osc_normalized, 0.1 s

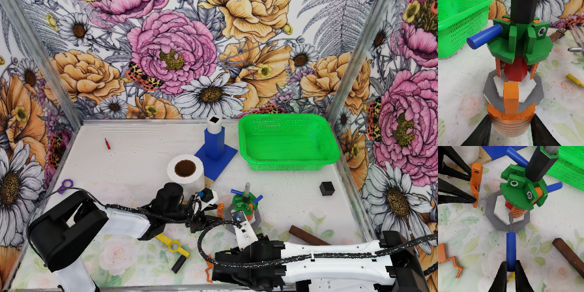R 138 -144 135, 70 -3 -71, 24 -93 27, 10. L 248 -53 78, 19 -90 -39, -97 -22 5, 43. Camera -145 -50 876, 65 -1 -76, -2 -100 0

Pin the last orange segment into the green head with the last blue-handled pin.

[0.013, -0.011, 0.000, -0.012, 0.007, -0.009, 1.00, -0.003, -0.020, 0.005, -0.005, -0.005, -0.010, 1.00]
